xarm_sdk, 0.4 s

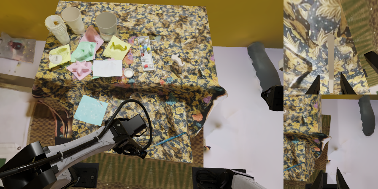R 274 -354 313, 47 0 -88, 1 -100 1, 20. L 149 107 21, -1 1 -100, -86 51 1, 32. Camera 74 23 816, 35 1 -94, 4 -100 0
right.set_servo_cartesian([273.6, -354.4, 312.8, 179.6, -27.8, 0.9])
right.set_gripper_position(185)
left.set_servo_cartesian([149.1, 107.0, 21.5, 179.3, 0.5, -121.0])
left.set_gripper_position(297)

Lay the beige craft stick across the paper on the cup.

right.set_gripper_position(183)
left.set_servo_cartesian([148.2, 108.9, 9.5, 178.7, 0.7, -121.4])
left.set_gripper_position(291)
